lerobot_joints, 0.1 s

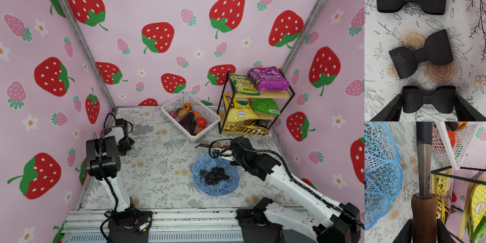R joints 34 58 46 -36 22 -61, 273 -192 178, 72 5 -69, 69 -8 72, 30. L joints 11 113 73 -42 -10 -47, 373 404 14, 12 19 -97, 85 -52 0, 64. Camera -123 58 885, 63 -1 -77, -2 -100 0
{"right_j1.pos": 34.4, "right_j2.pos": 58.1, "right_j3.pos": 45.8, "right_j4.pos": -36.2, "right_j5.pos": 21.9, "right_j6.pos": -60.6, "right_grip.pos": 32, "left_j1.pos": 10.8, "left_j2.pos": 112.7, "left_j3.pos": 73.2, "left_j4.pos": -41.7, "left_j5.pos": -10.3, "left_j6.pos": -46.8, "left_grip.pos": 70}

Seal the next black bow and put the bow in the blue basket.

{"right_j1.pos": 34.4, "right_j2.pos": 58.1, "right_j3.pos": 45.8, "right_j4.pos": -36.1, "right_j5.pos": 21.9, "right_j6.pos": -60.6, "right_grip.pos": 13, "left_j1.pos": 9.9, "left_j2.pos": 109.6, "left_j3.pos": 76.4, "left_j4.pos": -49.9, "left_j5.pos": -9.8, "left_j6.pos": -45.5, "left_grip.pos": 58}
